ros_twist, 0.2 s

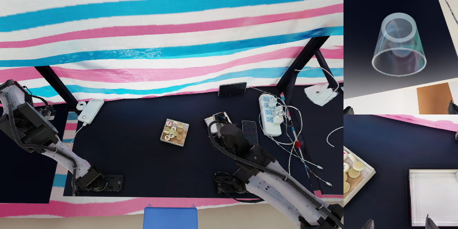R 199 -195 135, 70 27 -66, 36 -93 1, 49. L 182 610 115, -44 24 -87, -50 -87 1, 91. Camera -119 -19 898, 46 1 -89, 1 -100 -1

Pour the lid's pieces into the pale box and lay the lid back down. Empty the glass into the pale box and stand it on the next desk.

right_twist: {linear: {x: 0.002, y: 0.001, z: 0.004}, angular: {x: 0.00, y: -0.02, z: 0.03}}
right_gripper: {position: 0.050}
left_twist: {linear: {x: 0.000, y: 0.000, z: 0.000}, angular: {x: 0.00, y: 0.00, z: 0.00}}
left_gripper: {position: 0.092}
